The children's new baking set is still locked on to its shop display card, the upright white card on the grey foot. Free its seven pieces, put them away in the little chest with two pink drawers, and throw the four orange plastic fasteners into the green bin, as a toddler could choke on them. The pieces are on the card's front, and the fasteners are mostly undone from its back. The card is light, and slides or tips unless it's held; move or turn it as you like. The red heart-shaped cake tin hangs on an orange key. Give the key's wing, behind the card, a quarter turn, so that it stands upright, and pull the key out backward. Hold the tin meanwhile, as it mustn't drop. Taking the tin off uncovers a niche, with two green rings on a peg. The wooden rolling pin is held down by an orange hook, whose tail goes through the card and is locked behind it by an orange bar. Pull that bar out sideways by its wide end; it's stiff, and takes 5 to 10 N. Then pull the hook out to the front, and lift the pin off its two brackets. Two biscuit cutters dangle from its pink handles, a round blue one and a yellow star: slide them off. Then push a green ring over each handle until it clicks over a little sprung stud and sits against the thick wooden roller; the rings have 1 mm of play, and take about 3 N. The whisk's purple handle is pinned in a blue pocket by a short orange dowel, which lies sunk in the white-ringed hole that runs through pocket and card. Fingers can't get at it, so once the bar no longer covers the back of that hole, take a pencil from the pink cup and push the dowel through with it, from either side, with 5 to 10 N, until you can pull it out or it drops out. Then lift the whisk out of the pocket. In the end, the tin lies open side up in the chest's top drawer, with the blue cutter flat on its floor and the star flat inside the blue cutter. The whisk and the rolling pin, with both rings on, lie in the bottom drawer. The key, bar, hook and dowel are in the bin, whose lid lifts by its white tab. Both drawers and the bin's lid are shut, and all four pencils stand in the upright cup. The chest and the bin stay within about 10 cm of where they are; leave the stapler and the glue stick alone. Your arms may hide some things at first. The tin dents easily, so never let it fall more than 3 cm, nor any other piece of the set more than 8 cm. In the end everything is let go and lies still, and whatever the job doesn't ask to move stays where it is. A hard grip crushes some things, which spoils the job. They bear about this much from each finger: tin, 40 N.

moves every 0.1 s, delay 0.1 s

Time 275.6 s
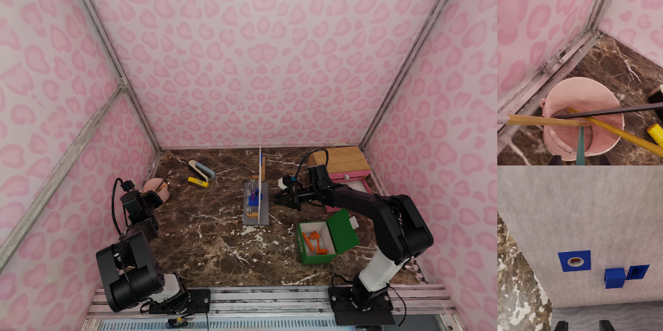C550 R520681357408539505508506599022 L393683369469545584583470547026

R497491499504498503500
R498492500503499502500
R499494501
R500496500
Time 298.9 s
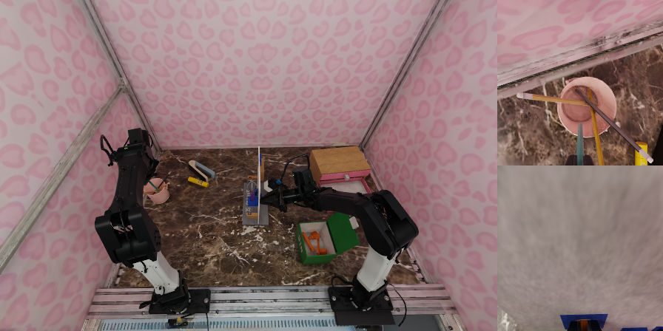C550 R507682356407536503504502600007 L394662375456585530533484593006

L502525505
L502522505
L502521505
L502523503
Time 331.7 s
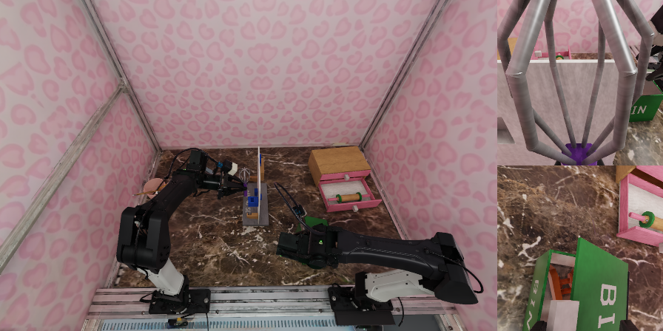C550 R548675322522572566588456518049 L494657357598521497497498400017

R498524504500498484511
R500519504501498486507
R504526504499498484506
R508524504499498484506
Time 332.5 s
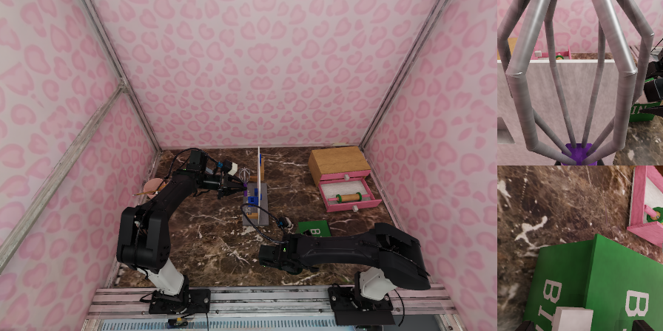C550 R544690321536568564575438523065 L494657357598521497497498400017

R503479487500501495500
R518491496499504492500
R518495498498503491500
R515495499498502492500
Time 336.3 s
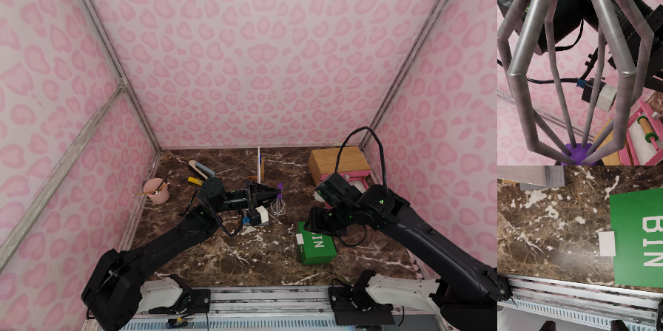C550 R543655316465592516593536493038 L521630330599489508513587452017

R487471503499501522500 L512482468506495479490
R486470503499501522500 L507481467504495478490
R486469503499501523500 L503482467502495478490
R486465504497503525500 L498481482501494482490
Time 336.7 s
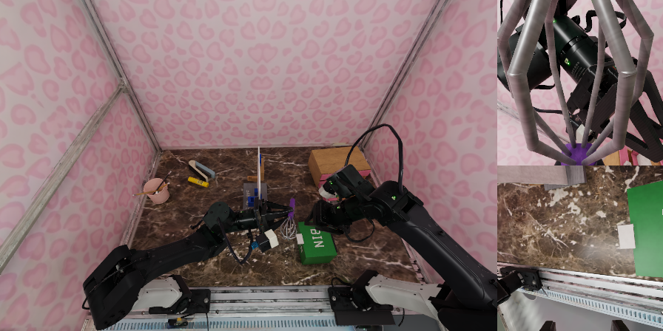C550 R543650317452587513585549484038 L527631316597476505524586456017

R486461504496504527500 L495481497501494486490
R486456505496505529500 L494483507500493490490
R486456504495505529500 L496488508499495493490
R486456503495504528500 L497493507499496495490
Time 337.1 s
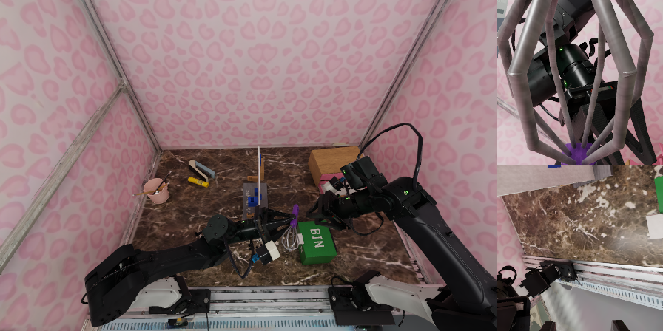C550 R542642319437577512572564471038 L527627311594466505533584457017

R487457502496502526500 L498494507499496495490
R488461502498501523500 L499496505499497497490
R489466502499500520500 L500499504
R490471502499499517500 L500501502
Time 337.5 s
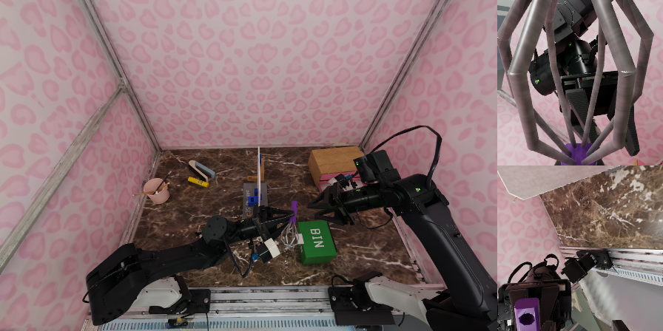C550 R541633320424564511555573460038 L526626313592463509537583458017

R491473503501499515500
R492475503502499513500 L501502500
R493477502502499512500 L501502500
R494477503503499512500
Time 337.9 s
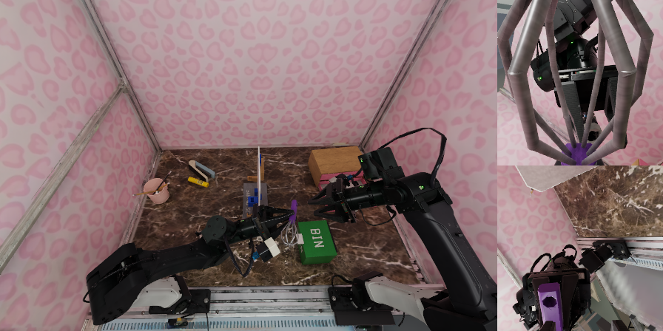C550 R540629320418557510547576455038 L526625313592462510538582458017

R494477503503499512500
R494480503504498510500
R494483503506497508500
R495485503507497507500
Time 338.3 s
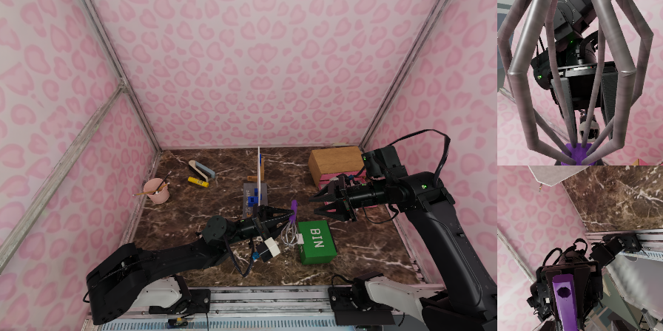C550 R539626320415552509542576451038 L526625313592462510538582458017

R495487503507498506500
R496487503507498506500
R496488503507498505500
R496489502507498505500
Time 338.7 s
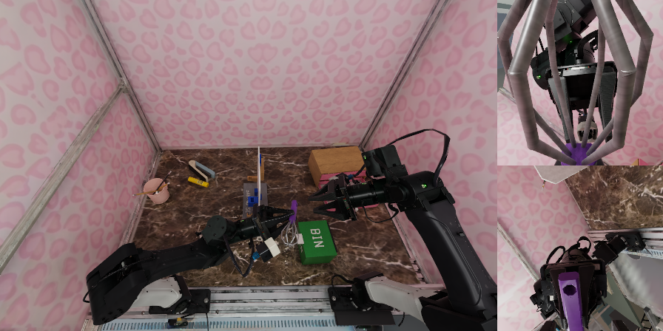C550 R539625320414551509541577452038 L526626313592462510538582458017

R498491502506498503500
R499494501505499502500
R500497500503499501500
hold
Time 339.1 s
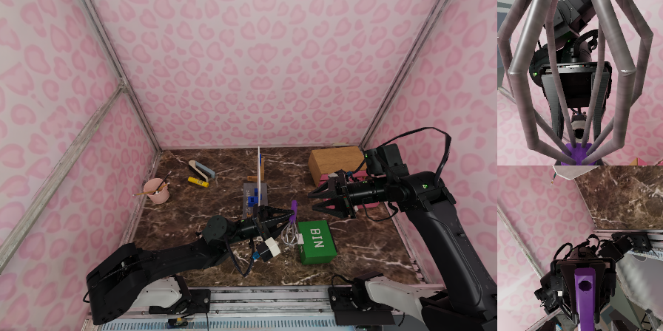C550 R538623321412547510538581455038 L526626313592463510538582458017

hold
hold
hold
R492508499500502502500
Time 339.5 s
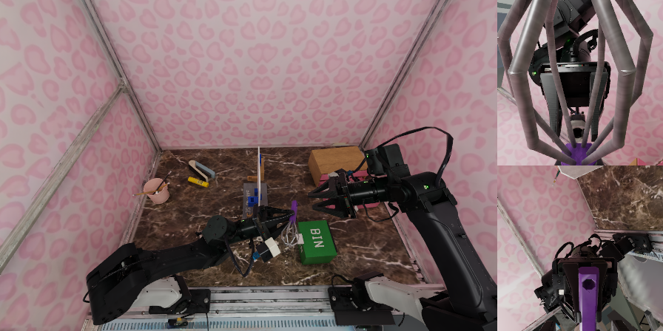C550 R538622321412546510538582457038 L526626313592463509537582458017

R485513499501503504500
R481516499500504506500
R486509505501505504500
R487505512501505503500
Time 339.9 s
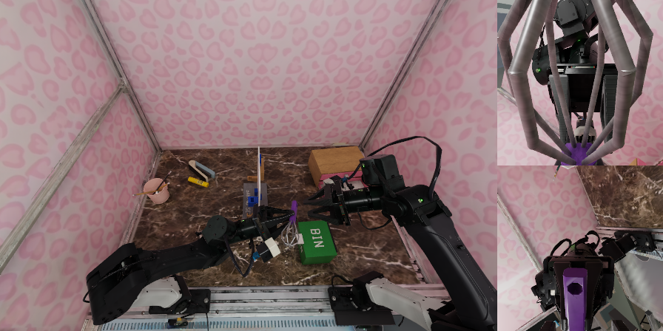C550 R535626318410543510535584458038 L526626313592463509537582458017

R487505513500505501500
R487508510499504500500
R488509509498504500500
R490508509499504500500
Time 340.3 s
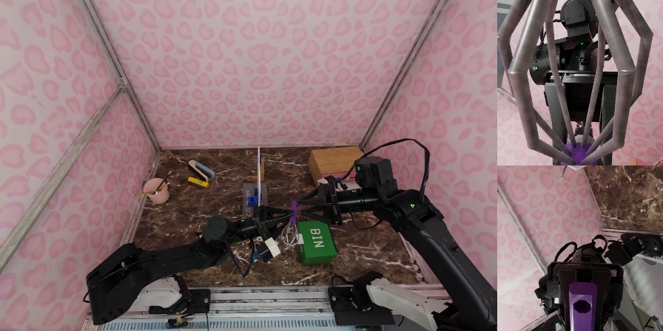C550 R531627320409540511533585459038 L526626313592463509537582458017

R490508508499504499500
R491508507499504499500
R492508506499504499500
R495508506498504499500
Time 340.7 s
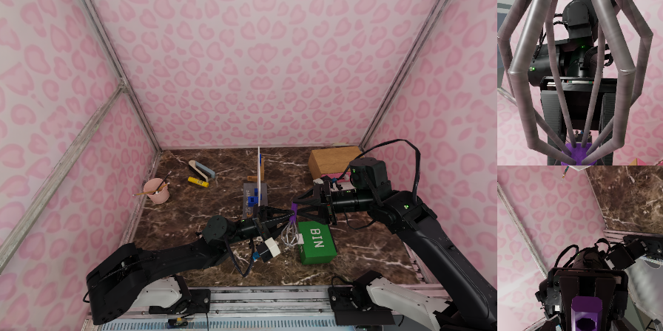C550 R528628320409540512532586459038 L526626313592463509537582458017

R497506505498504499500
R498505505499503499500
R498505504499503499500
R498505503499502499500
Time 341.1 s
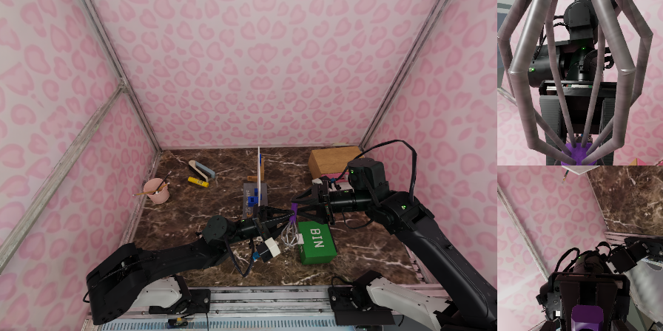C550 R527628321409539513531586459038 L526626313592463509537582458017

R499506503498502498500
R499505502
R500504502
R499503501
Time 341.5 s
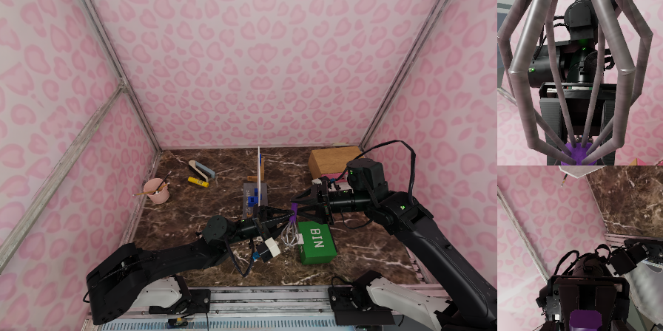C550 R527629322409540514531585458038 L526626313592463509537582458017

R500503501
R500502501
hold
hold
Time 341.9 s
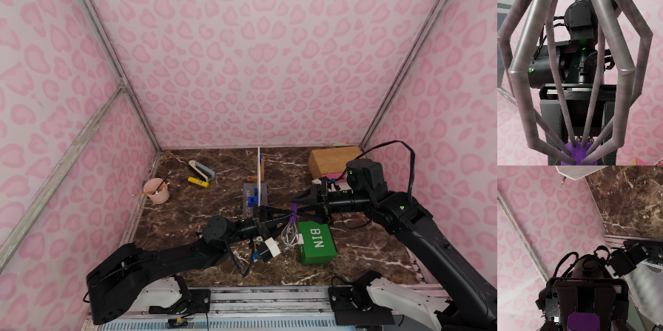C550 R527629322410541514532585457038 L526626313592463509537582458017

hold
hold
hold
R500500499500500500468
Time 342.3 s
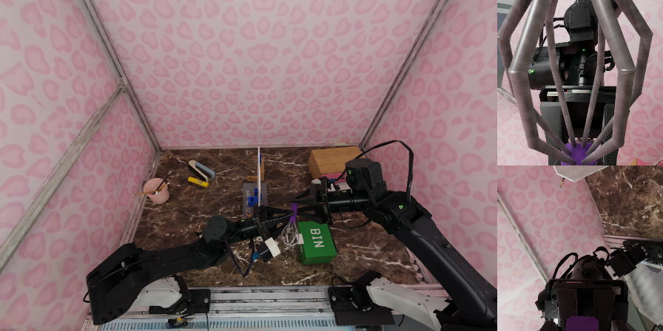C550 R527630322410541514532585457038 L526626313592463509537582458017

R500500499500500500468
R500500499500500500485
R500500499500500500489
R500500499500500500489
